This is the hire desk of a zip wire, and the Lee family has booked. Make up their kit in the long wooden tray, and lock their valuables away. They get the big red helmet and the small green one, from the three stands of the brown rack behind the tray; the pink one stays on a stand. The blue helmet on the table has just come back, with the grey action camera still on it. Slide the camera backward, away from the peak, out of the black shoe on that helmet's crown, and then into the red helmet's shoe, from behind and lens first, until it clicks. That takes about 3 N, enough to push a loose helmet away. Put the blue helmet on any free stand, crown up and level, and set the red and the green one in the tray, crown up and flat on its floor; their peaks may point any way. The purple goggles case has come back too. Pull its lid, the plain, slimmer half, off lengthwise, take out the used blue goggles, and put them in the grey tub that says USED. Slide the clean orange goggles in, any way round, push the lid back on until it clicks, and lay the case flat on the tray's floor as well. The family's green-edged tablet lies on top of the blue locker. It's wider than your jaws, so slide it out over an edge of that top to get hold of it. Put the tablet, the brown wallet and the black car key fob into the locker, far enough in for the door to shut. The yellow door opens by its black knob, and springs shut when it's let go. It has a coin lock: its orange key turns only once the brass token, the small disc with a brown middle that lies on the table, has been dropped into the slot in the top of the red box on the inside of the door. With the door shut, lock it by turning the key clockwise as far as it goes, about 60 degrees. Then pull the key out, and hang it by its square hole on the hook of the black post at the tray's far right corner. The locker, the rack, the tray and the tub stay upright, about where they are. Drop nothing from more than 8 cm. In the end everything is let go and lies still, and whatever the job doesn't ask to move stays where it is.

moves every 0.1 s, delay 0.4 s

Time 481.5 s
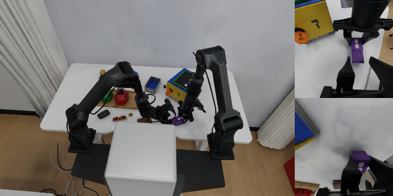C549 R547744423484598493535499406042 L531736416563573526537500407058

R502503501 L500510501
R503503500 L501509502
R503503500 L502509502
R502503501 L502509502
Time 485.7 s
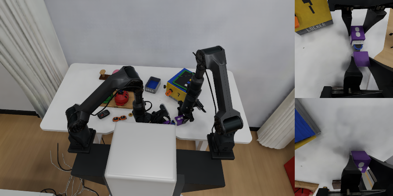C549 R547744423484598493537499407042 L526744413564572526537500407040

R502502500 L494498499
R502503500 L497498500
R502503500
R502502500
R502502500
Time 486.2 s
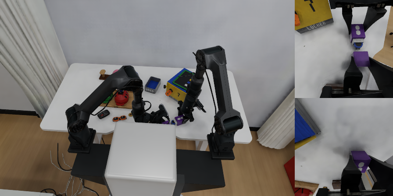C549 R547744423484598493537499407042 L524744413563573525537500407040

R502503500
R502503500
R502502500
R502502500
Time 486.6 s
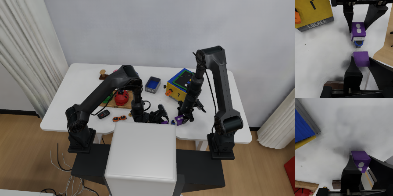C549 R547744423484598493537499407042 L523744413562574525538500407040

R502503500 L497494513500497500490
R502503500 L494489525499494500490
R502502500 L494489525499494500490
R502502500 L494495524499493501490
R502502500 L495500522499494501490
R502502500 L497502521499494501490
R502503500 L499500520500495500490
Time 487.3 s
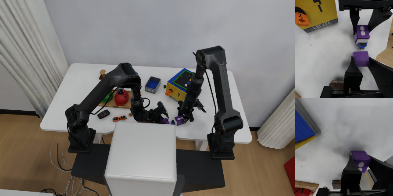C549 R547744423484598493537499407042 L522742418561574528541500409040

R502503500 L500500517500496500490
R502502500 L501501514500496500490
R502502500 L501501511499497499490
R502502500 L502504507
